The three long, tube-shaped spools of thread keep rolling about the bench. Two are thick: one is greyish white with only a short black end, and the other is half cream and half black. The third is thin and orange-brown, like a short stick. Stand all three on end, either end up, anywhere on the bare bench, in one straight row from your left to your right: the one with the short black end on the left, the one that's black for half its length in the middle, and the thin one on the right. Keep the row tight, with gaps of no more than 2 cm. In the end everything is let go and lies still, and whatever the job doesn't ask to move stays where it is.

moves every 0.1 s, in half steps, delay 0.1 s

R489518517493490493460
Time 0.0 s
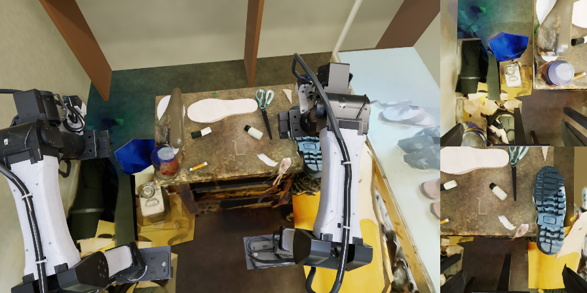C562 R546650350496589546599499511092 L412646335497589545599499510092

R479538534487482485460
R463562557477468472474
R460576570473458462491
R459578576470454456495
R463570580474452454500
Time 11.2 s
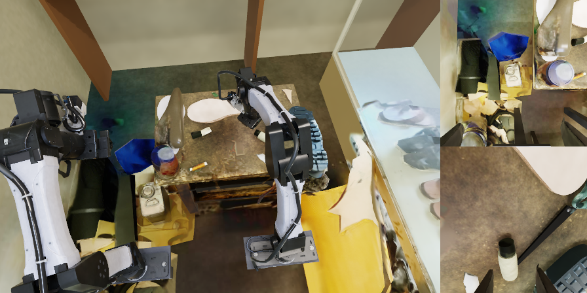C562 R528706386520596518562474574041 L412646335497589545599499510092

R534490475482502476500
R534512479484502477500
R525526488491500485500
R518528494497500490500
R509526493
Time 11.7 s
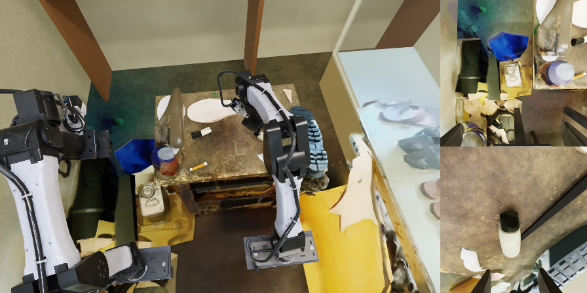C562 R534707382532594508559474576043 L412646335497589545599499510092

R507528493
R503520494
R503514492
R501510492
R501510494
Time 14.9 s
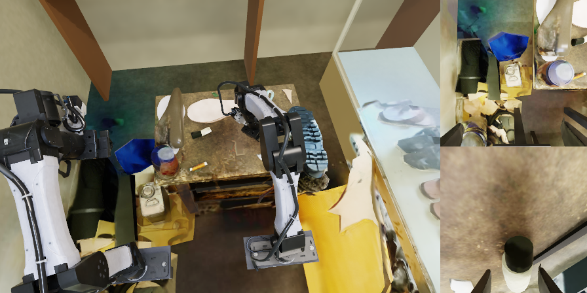C562 R535719382534594505558475577043 L412646335497589545599499510092

R508518499
R508518497
R506518499
R506518497
R506520497
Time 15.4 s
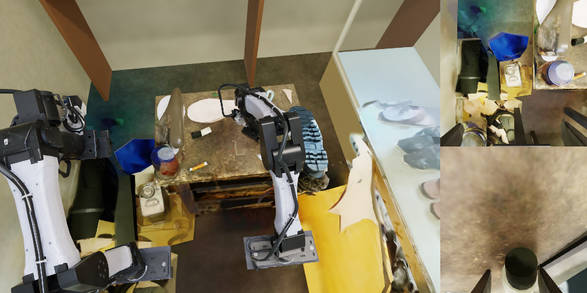C562 R535722382534594505558475577043 L412646335497589545599499510092

R500500500500500500500
hold
hold
hold
R500500500500500500495
R500500500500500500495
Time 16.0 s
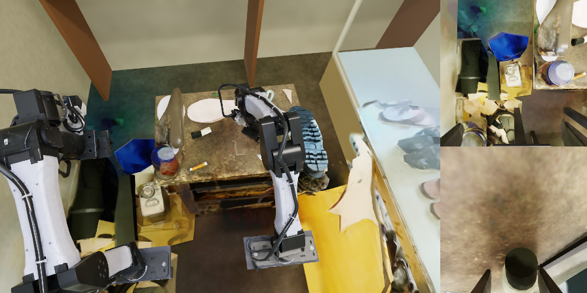C562 R535722382534594505558475578042 L412646335497589545599499510092

R500500500500500500490
R500500500500500500490
R500500500500500500490
R500500500500500500490
R500500500500500500490
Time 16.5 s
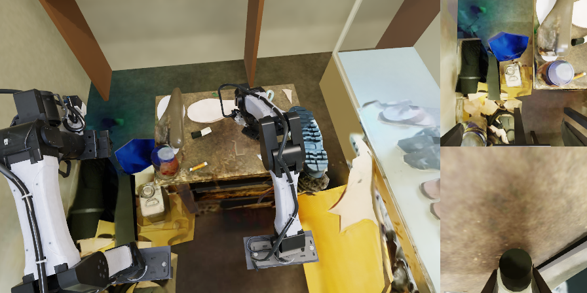C562 R535722382534594505558475578029 L412646335497589545599499510092

R500500500500500500495
R500500500500500500495
R500500500500500500495
R500500500500500500505
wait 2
R500450500
R500400500
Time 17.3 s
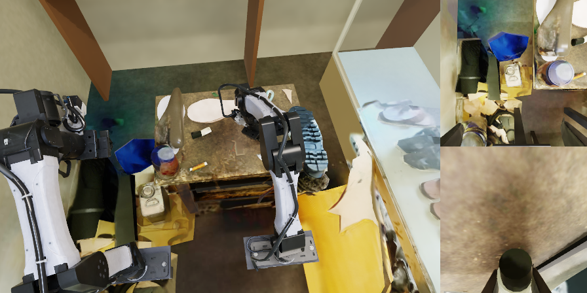C562 R535722382534594504558476578029 L412646335497589545599499510092

R495384512513500513500
R489388531535500529500
R484394522544500546500
R477396508547498560500
R461410495546494568500
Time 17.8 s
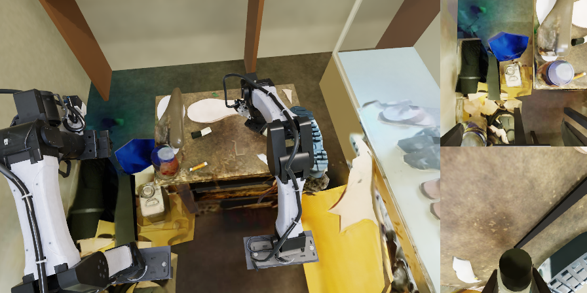C562 R536708384524596514562474574029 L412646335497589545599499510092

R445424489544490570500
R428440482545488572500
R418448479545486574500
R416454475543486575500
R416456475541488577500
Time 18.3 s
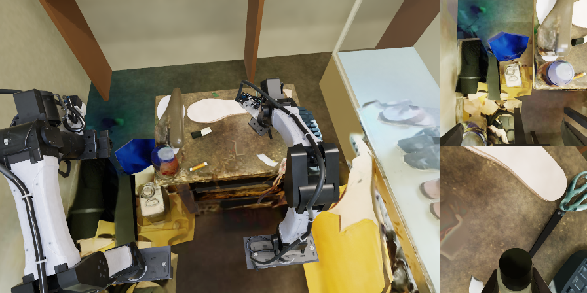C562 R527700385484587547570476568029 L412646335497589545599499510092

R415460473539490577500
R415464471539490579500
R419474469535488577500
R423486467531488578500
R433514472522486568500
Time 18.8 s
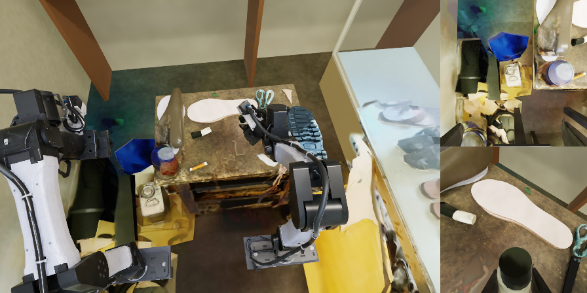C562 R513696385450548572575482563029 L412646335497589545599499510092

R444556475509486559500
R456586476489488539500
R466584479482490524500
R475544490489492513500
R480520496495494508500
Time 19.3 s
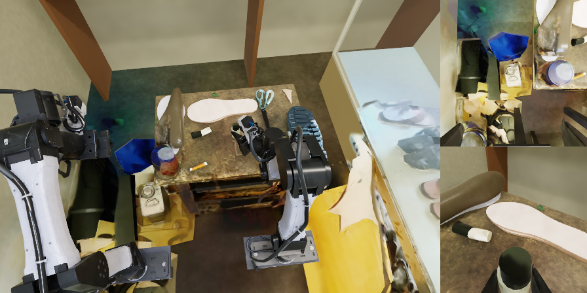C562 R506708384439525575577497564029 L412646335497589545599499510092

R482502496499492506500
R482492498500494504500
R484488497500494504500
R484488499502494504500
R488488499502494504500
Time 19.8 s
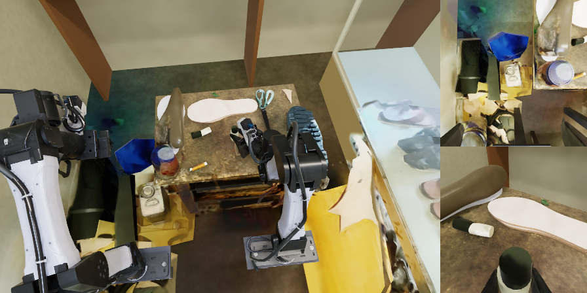C562 R505710383438526574576499564029 L412646335497589545599499510092

R488488499502494504500
R488488499502494504500
R488488499502494504500
R488488499502494504500
R488488499500494504500
R490490501
R492490503
R494490505
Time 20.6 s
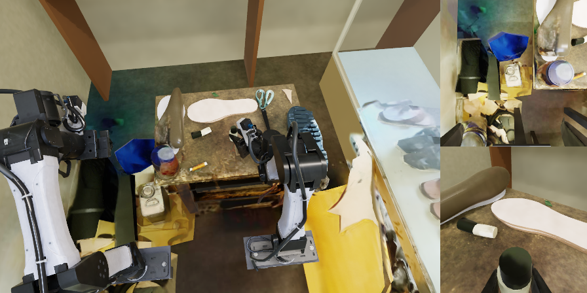C562 R504709383436525573575500566029 L412646335497589545599499510092

R496490504
R496490504
R496490504
R497490506
R497490506
R497490506
R497490506
R497490506
R499490506
R499490506
R499490506
R499490506
R499496508
R499502510
R499506506
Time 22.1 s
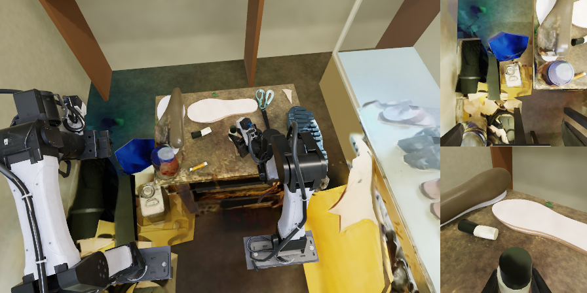C562 R504708383435524572575500567029 L412646335497589545599499510092

R500514504
R500518502
R500522502
R500522502
R500522500
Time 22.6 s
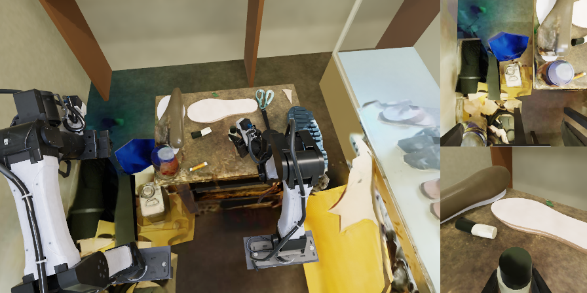C562 R504711384435524572575500567029 L412646335497589545599499510092

R500522502
R500522500
R500524500
R500528500
R500500500500500500500
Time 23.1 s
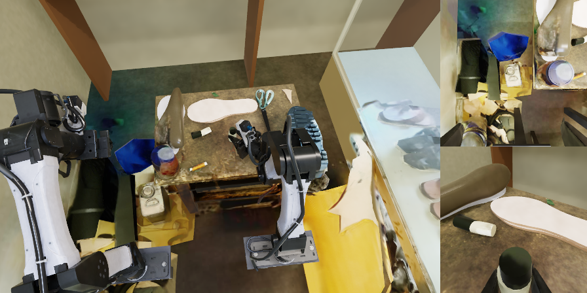C562 R503713384435522573574499567029 L412646335497589545599499510092

R500500500500500500500
hold
hold
R500500500500500500540
R502502500500500500540
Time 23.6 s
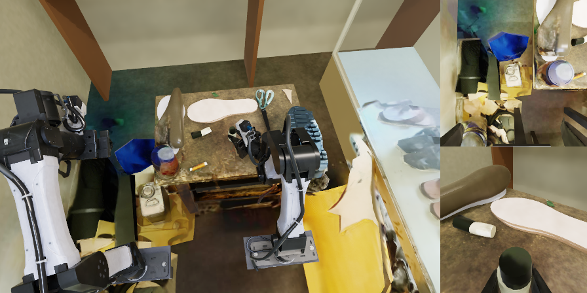C562 R503713384435522573574498567047 L412646335497589545599499510092

R502502500500500500528
R500502500500500500508
R502502500
hold
hold
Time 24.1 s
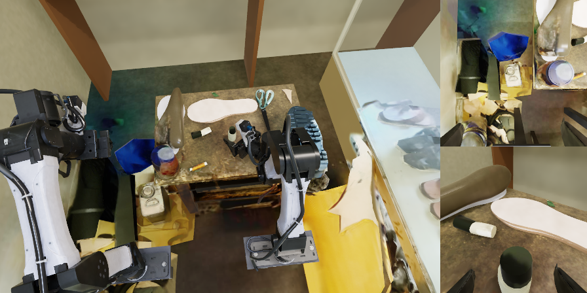C562 R503713384434521572574499567075 L412646335497589545599499510092

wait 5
R519474482
R535446463
R547422446
R553406445508500499500
R540420450494508503500
R526432456478514506500
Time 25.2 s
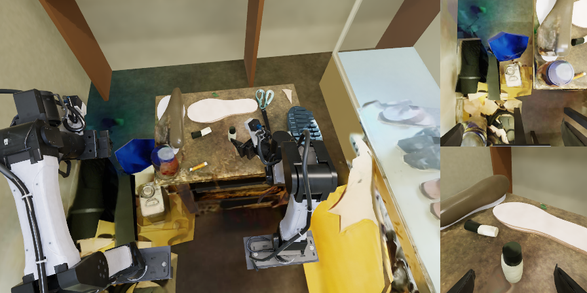C562 R510702378436524573575502566075 L412646335497589545599499510092

R504436474461528511500
R491436493449544515500
R474442518445554517495
R465442539447562517495
R466458545443568517490
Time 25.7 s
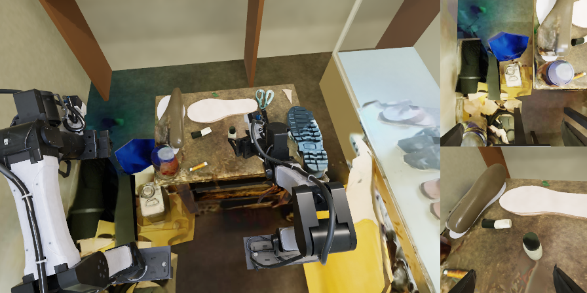C562 R506694372445547569583528548072 L412646335497589545599499510092

R466468545441570517490
R464476547439572517490
R462488546437572518490
R460488542437570520490
R456484542439570519490
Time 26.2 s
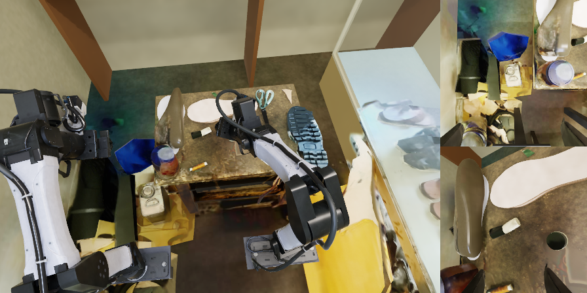C562 R495691377463575555589545498053 L412646335497589545599499510092

R449482541439568519490
R445484539440566521494
R441490535440564521500
R439496532438564522500
R436514528436562524500
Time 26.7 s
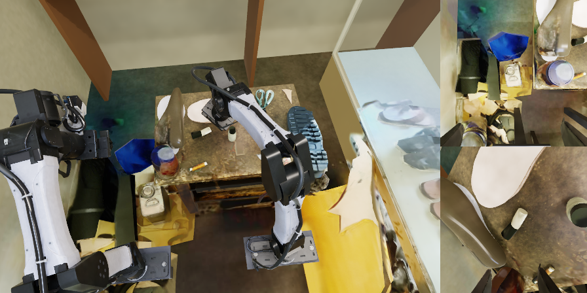C562 R484689384474593524571536439042 L412646335497589545599499510092

R436528526434560524500
R449546517442552521500
R461558513452546520500
R478568506467530513500
R488574503481518508500
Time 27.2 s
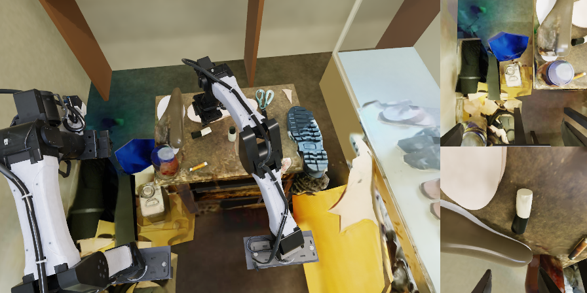C562 R474698388467594501547517413042 L412646335497589545599499510092

R498574502490510503500
R508584495490506499500
R513568491490504497500
R513552491492502497500
R513538493493502495500
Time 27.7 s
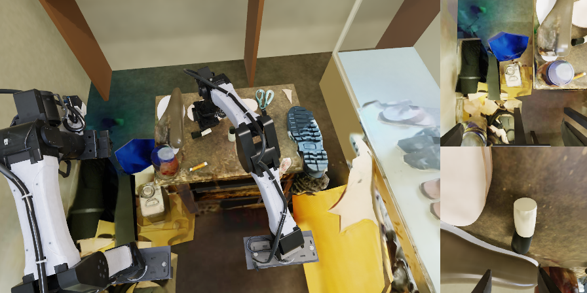C562 R472709389463593499541515410042 L412646335497589545599499510092

R513532493493502495500
R513528493493502495500
R513528493493502495500
R513528493493502495500
R513528493493502495500
R513528493493502495500
R512524495496500496500
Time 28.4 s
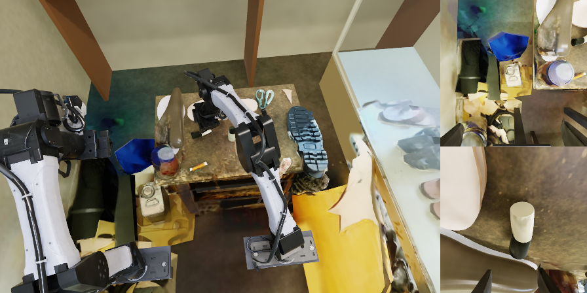C562 R472710389464593498541514410042 L412646335497589545599499510092

R510516499
R506508499
R504502500
R502502500
hold
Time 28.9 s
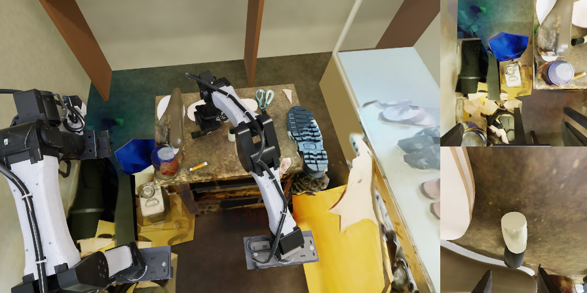C562 R473713388465593496541512409042 L412646335497589545599499510092

hold
R502506504
R504510504
R504514504502498498500
R504518502
R504520502
R504520500
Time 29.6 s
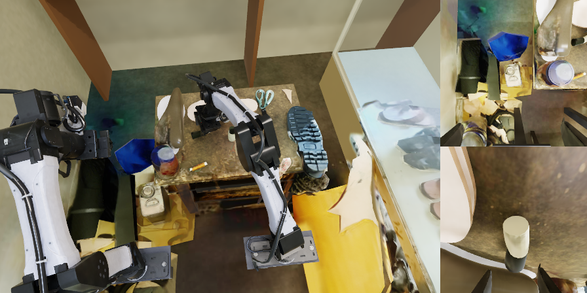C562 R473714389464593497540513409042 L412646335497589545599499510092

R504520500
R502520500
R502518500
R504518500
R504520500
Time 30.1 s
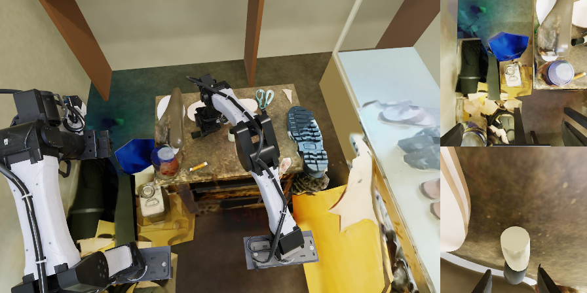C562 R473718389464593497540512409042 L412646335497589545599499510092

R502518500
R504520500
R502520500
R504518500
R504520498
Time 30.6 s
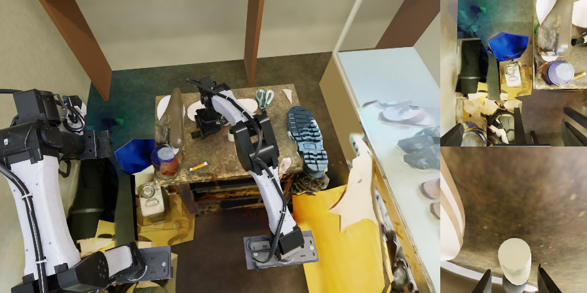C562 R473721389464593497540513409042 L412646335497589545599499510092

R504520500
R504518500
R504522498
R500500500500500500500
R500500500
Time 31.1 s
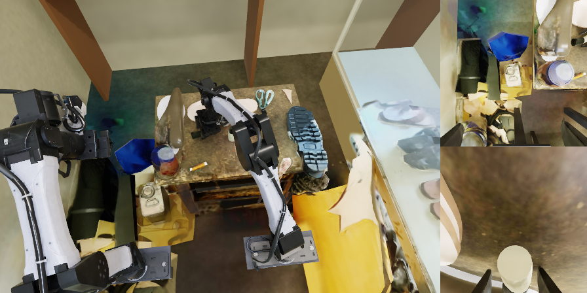C562 R473721390464593497540513409042 L412646335497589545599499510092

R500500500
R500496500
R502494500
R502494500
R500492500
R500492502502500500495
R500492502502500500495
R502494500502500500490
R502494500502500500490
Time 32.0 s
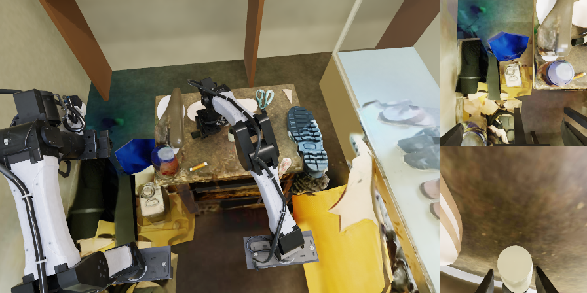C562 R473721389463593497540513409034 L412646335497589545599499510092

R502494500500500500490
R502492500502500498490
R502490500502500498490
R502492500502500498490
R502492500502500500495
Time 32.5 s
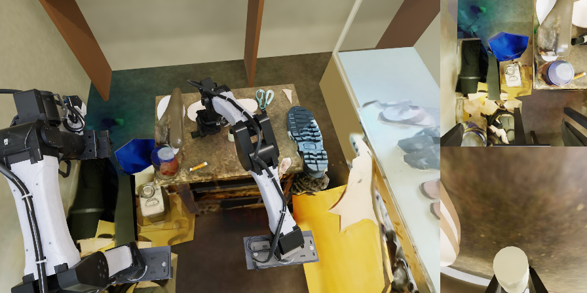C562 R473722389463593497540513409025 L412646335497589545599499510092

R502492500502500500495
R502492500502500500495
R502492500502500498505
R502492500
R502492500
R502492500
R502492500
R502492500
R502492500
R502492500
R502492500
R502492500
R502492500
R502492500
R500492502
R500492502
R500492504
R502492504
R502492504
R502492504
R500492504
R500492504
R500492504
R502492504
R502492504
R500492504
R500440504
R501388506
R494366519518490502500
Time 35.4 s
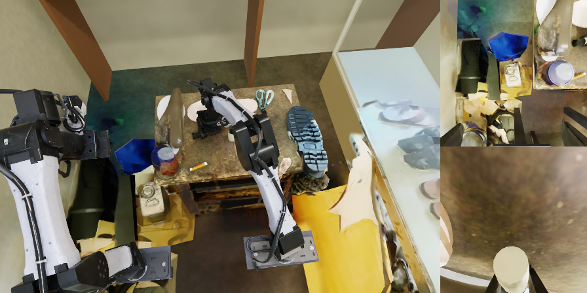C562 R475720387466594493540508409025 L412646335497589545599499510092

R483368536539480507500
R490386523548464500500
R493386517558452497500
R499386508564442494500
R506394501565438490500
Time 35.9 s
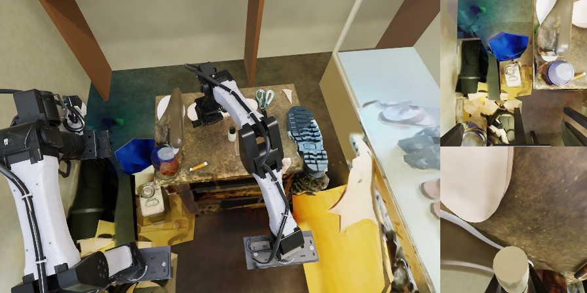C562 R476701391468594509553525419025 L412646335497589545599499510092

R526412498565438488500
R542428494565438486500
R555444491563436484500
R565454490563436482500
R572464494565438482500
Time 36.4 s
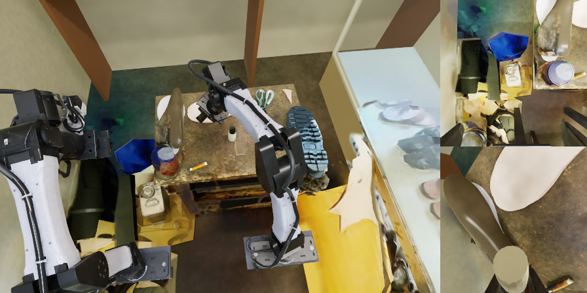C562 R483688390465586537579548463025 L412646335497589545599499510092

R569472490565436482500
R565474484563434482500
R559474483563432482500
R555472481563430484500
R551470481563428484500
